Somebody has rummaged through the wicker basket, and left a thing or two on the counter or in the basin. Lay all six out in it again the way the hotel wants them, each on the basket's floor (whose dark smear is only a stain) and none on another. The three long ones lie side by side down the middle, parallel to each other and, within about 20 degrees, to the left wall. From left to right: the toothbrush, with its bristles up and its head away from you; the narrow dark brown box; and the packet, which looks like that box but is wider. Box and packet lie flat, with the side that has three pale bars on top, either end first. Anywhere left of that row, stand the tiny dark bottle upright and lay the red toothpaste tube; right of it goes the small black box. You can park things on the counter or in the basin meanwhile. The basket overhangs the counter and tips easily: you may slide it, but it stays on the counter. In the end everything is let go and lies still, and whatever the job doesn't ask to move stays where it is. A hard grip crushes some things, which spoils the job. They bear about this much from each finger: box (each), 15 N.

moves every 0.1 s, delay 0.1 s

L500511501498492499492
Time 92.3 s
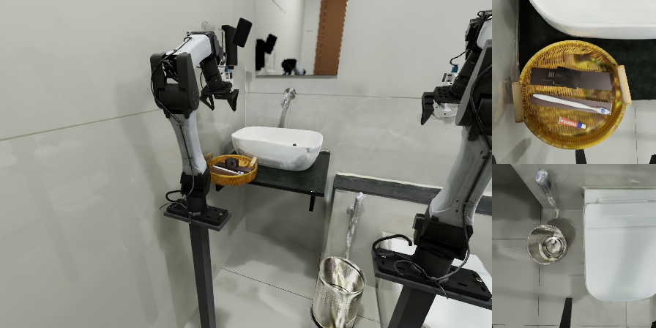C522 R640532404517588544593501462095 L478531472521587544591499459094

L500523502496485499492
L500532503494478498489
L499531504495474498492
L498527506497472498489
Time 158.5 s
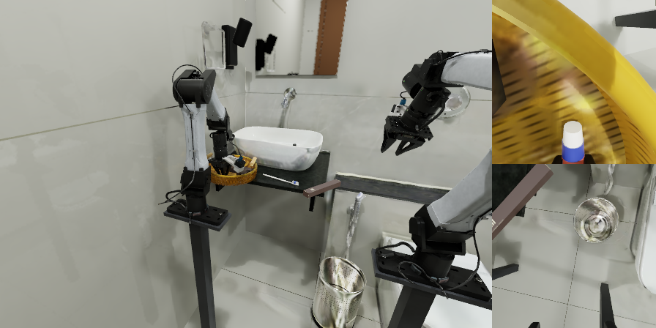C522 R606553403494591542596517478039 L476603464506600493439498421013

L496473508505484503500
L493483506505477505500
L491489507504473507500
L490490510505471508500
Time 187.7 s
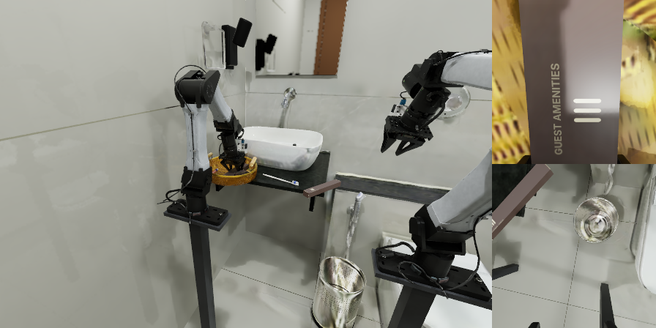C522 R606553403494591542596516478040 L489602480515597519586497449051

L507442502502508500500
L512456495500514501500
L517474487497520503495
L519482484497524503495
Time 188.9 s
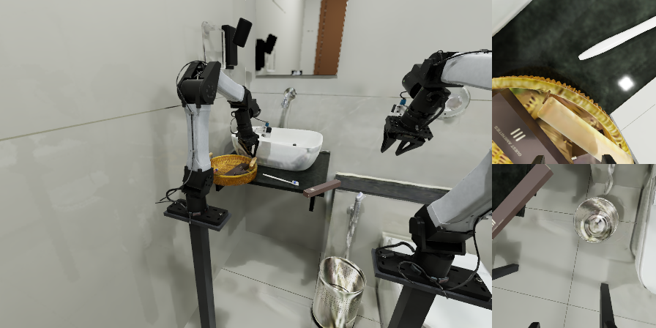C522 R606553403494591542596516478040 L508581476521597510540501408035

L524495492499528502495
L524496492499528502495
L523498491499528502500
L523500491499529502500
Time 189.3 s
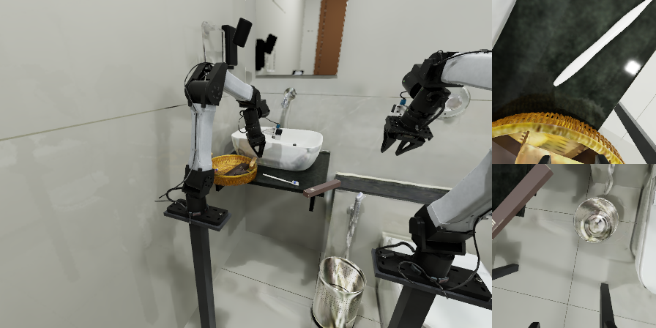C522 R606553403494591542596516478040 L516581474521598504512501401028

L523502491499529502500
L523503491499528502500
L524504491499528502500
L523505491499528501500
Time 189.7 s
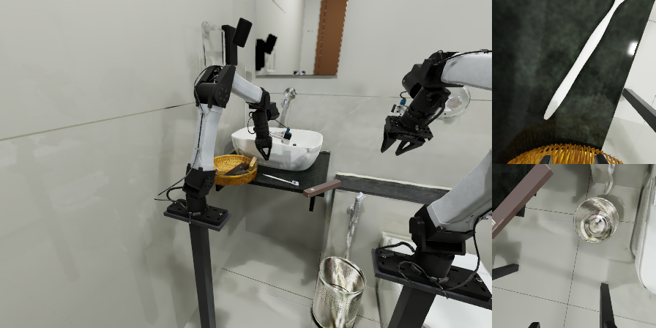C522 R606553403494591542596516478040 L524583472518598498483501401027

L521505492499527501500
L518505492499524501500
L515503493498520501500
L509500495498514501500
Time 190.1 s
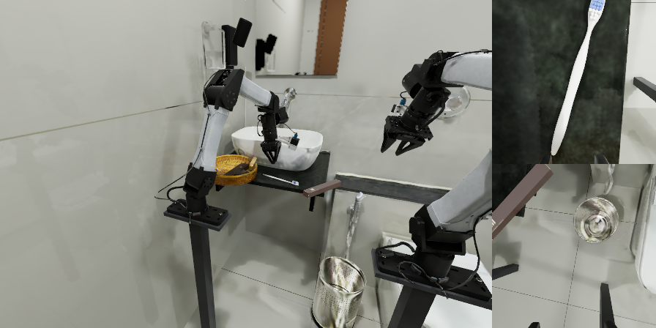C522 R606553403494591542596516478040 L531587470516599494458501409027

L507499496498511501500
L505498495498510501500
L506499495498510501500
L507500494498510501500
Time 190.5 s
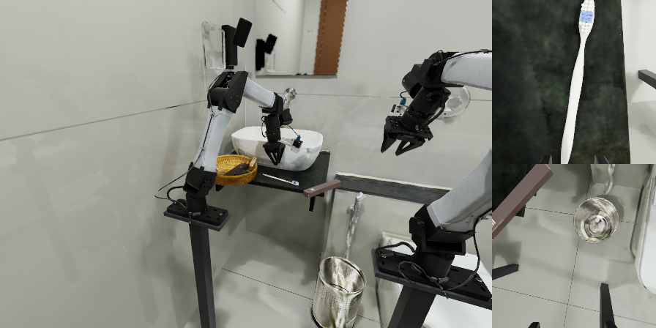C522 R606553403494591542596516478040 L534588469515599492448501415027

L507500495498509501500
L507500495498509502500
L504498496498506501500
L501497497498504501500
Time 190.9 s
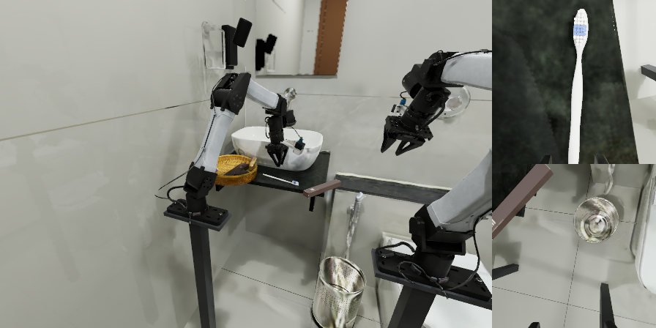C522 R606553403494591542596516478040 L537589468513599491440501420027

L498497497498502501500
L497497497
L498497498
L498496498
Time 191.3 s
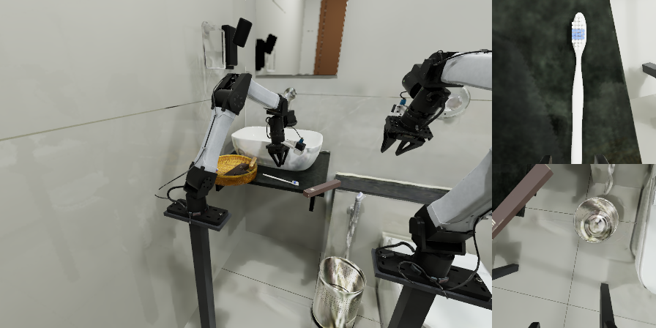C522 R606553403494591542596516478040 L537589468513599491438501421027

L498496498
L499498498
L498500498
hold
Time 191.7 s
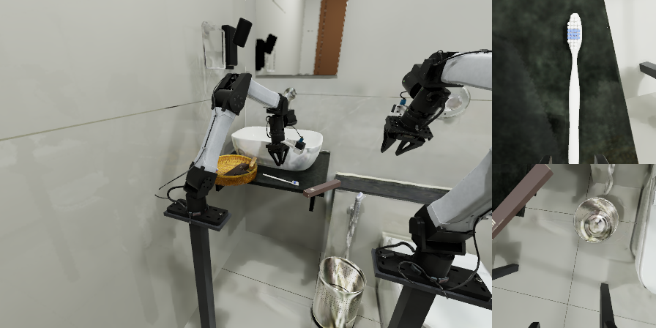C522 R606553403494591542596516478040 L537588467512599490438500422027

hold
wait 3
L503514500
L504525499500501500500
L504530499
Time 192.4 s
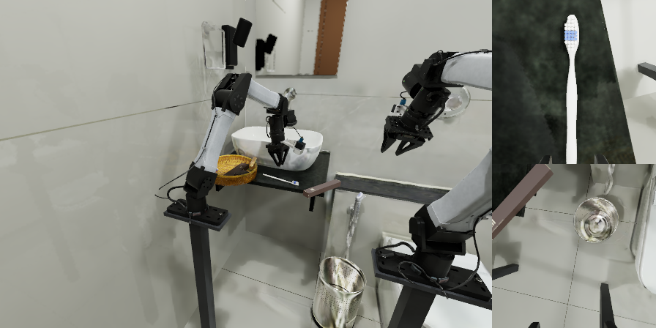C522 R606553403494591542596516478040 L537589467512599489438499422027

L503532498
L505527500
L505522500
L504517501
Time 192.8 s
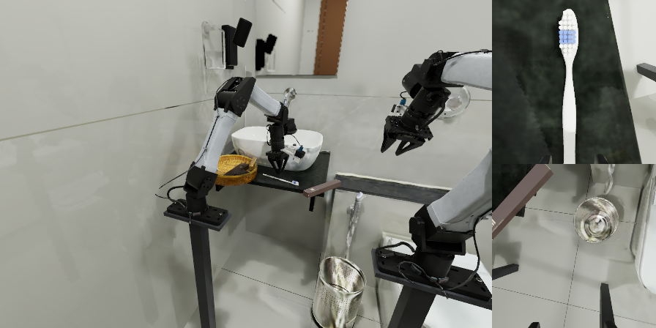C522 R606553403494591542596516478040 L537598467511599488438497422027

L503515500
L502514500
L501514499
L501515498
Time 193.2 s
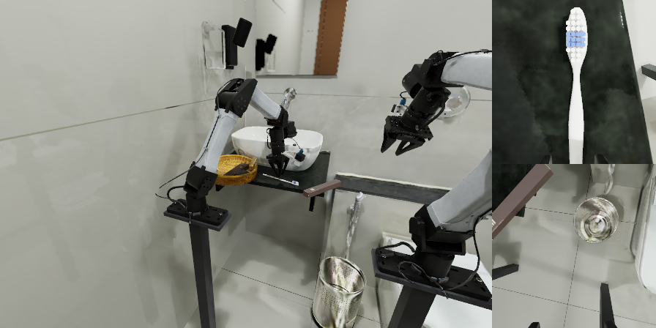C522 R606553403494591542596516478040 L538601467512599489437499422027

L501515498
L501515498
L500512497
L500509497
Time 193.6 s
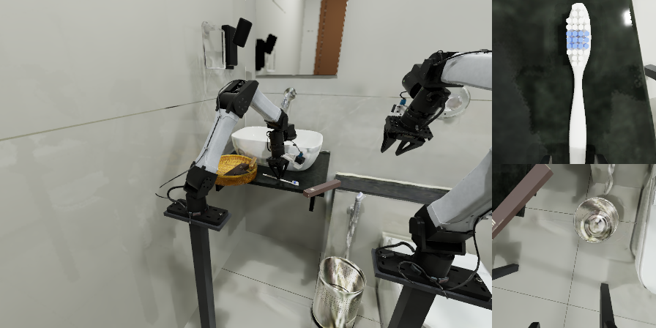C522 R606553403494591542596516478040 L538604467512599489437499422027

L500506497
L500505498
L500505497
L500504497
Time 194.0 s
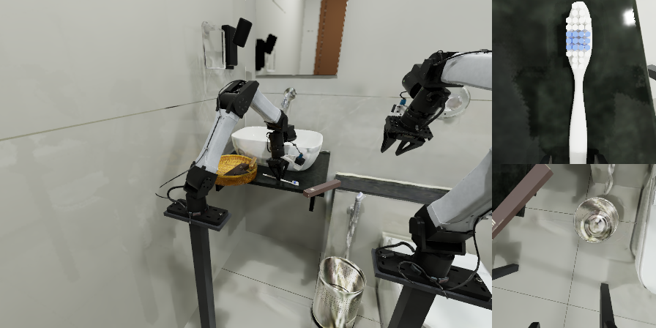C522 R606553403494591542596516478040 L538605467512599489437499422027

L500502498
hold
hold
L500502499500500500495
L500502499500500500495
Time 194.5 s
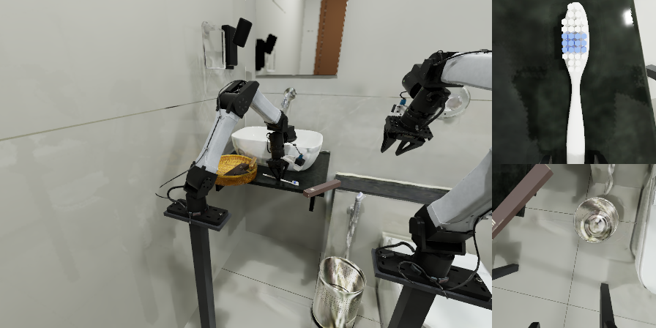C522 R606553403494591542596516478040 L538606467512599489437499422026

L499502499499500501495
L498501498499500501495
L498501497499500501495
L497501497499500501495
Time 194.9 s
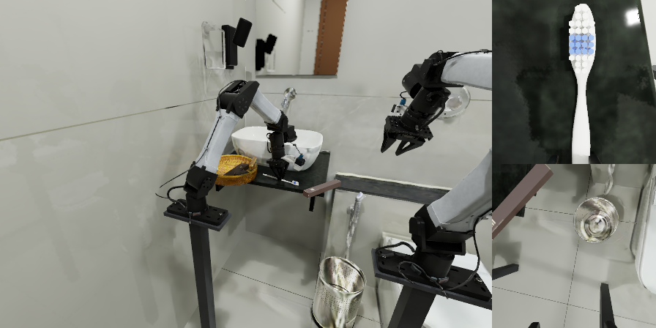C522 R606553403494591542596516478040 L539606467513599490437500422019

L497501497499500502495
L497501496498500502495
L496501496498500502495
L496501496498500502495
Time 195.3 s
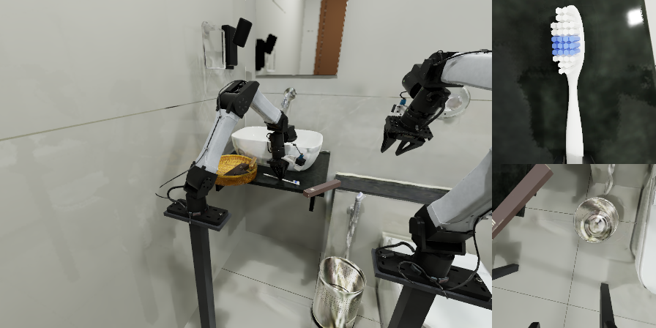C522 R606553403494591542596516478040 L539606468514599490437501422011

L496501497
L496501497
L496501497
L496501497
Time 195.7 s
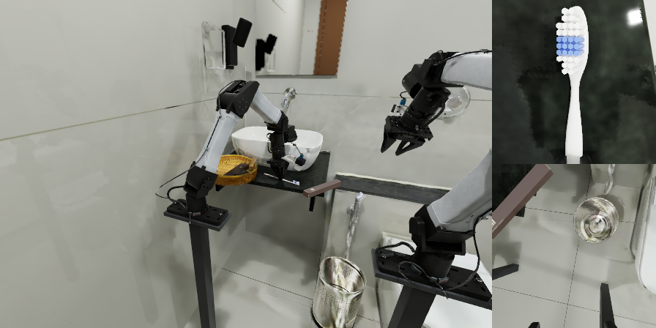C522 R606553403494591542596516478040 L539606468514599490437501422009

L496501497498500502495
L496501497498500502495
L496501498499500502495
L497501498499500501508
L497501498
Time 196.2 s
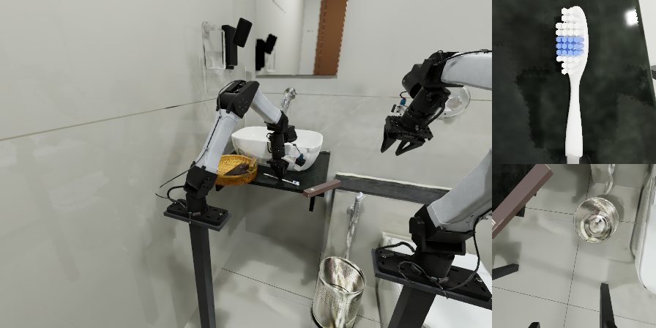C522 R606553403494591542596516478040 L539606467513599490437500422009

L497501499
L497501499
L497501499
L497501498
L497501498
L497501499
L497501499
L497501499
L496482494
L494463490
L492446488500499501500
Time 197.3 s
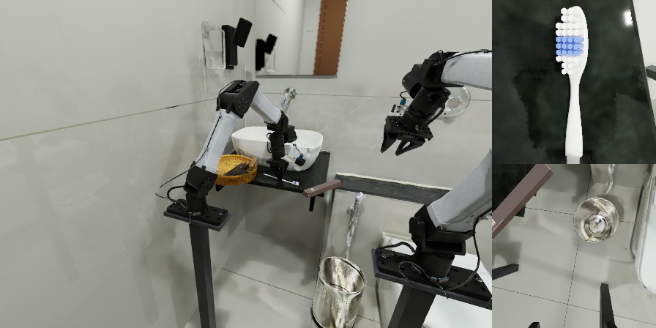C522 R606553403494591542596516478040 L538605466511599487437497423009

L497430494503497497500
L495426507507490494500
L489432514509484494500
L479444516508478495500
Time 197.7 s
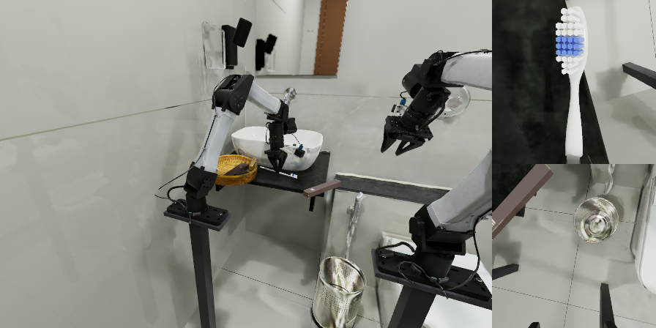C522 R606553403494591542596516478040 L534592461508598484439492421009

L473451521508473496500
L471454524509471497500
L469456523509470498500
L469459522509470498500
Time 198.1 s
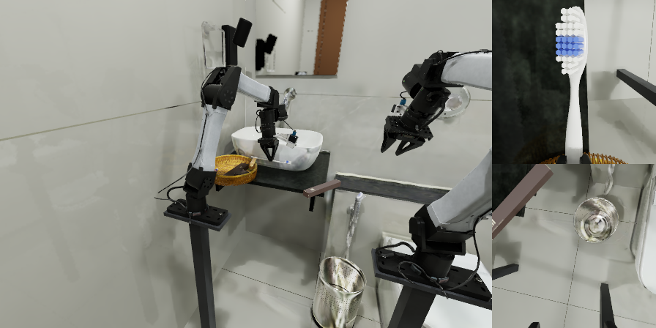C522 R606553403494591542596516478040 L525581464511599488460494409009

L468461523509470498500
L468464523510470498500
L468468523510470499500
L468473523511470499500
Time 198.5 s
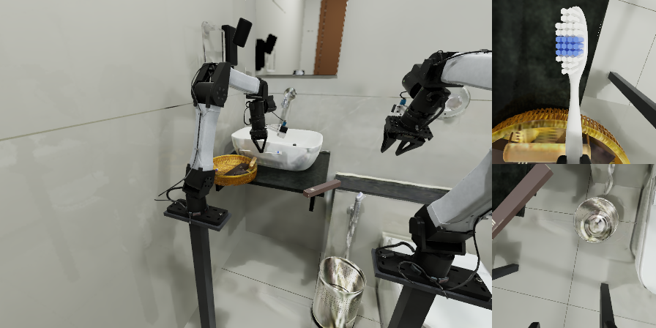C522 R606553403494591542596516478040 L515573468512599493488495401009

L467478523511470499500
L466483523511470499500
L467486525512470499500
L468491527513470499500
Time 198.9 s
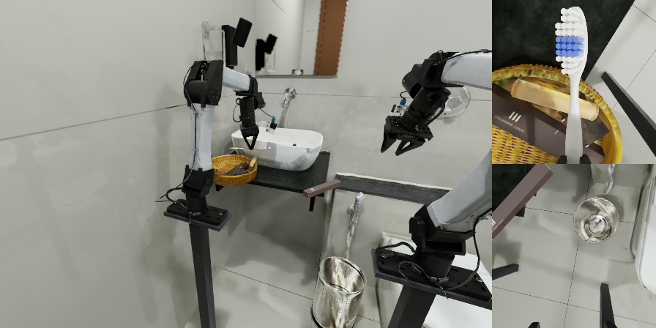C522 R606553403494591542596516478040 L504572471509600497516495401009

L469495530514470499500
L469500532515470498500
L469503533516470499500
L469507534517470499500
